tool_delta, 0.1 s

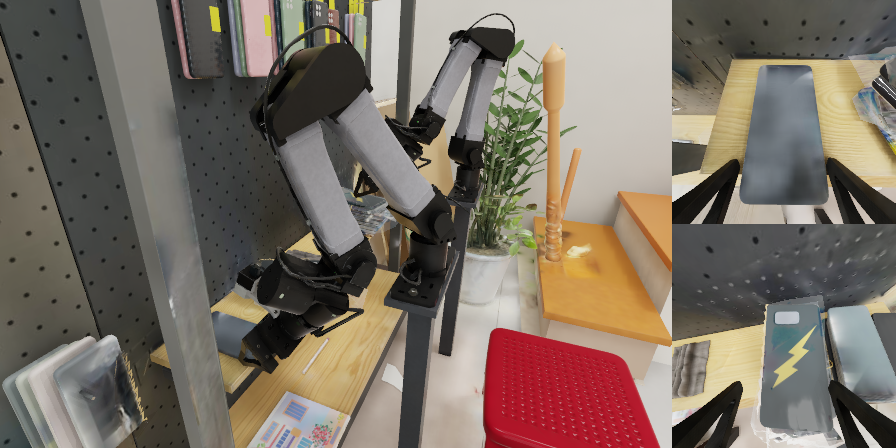R 82 316 1002, -61 70 37, 58 7 81, 91. L -135 429 506, -68 67 32, 42 -1 91, 91. Camera 448, -1 39 92, 100 1 0

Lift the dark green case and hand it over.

R493501504499498499501 L501502498500500500501
